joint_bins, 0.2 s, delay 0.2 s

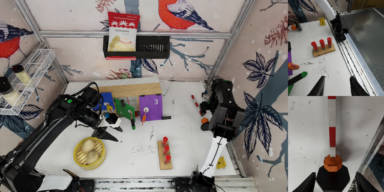R joints -19 126 112 -80 3 -24, 382 -450 92, -11 -3 -99, 10 -100 2, 65. L joints -27 78 82 -82 56 75, 153 68 297, -28 -78 -56, -95 32 2, 39. Camera -116 -31 883, 63 -2 -77, -1 -100 2

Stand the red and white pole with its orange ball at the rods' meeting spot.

128 128 128 127 128 128 184 128 129 129 126 128 129 114
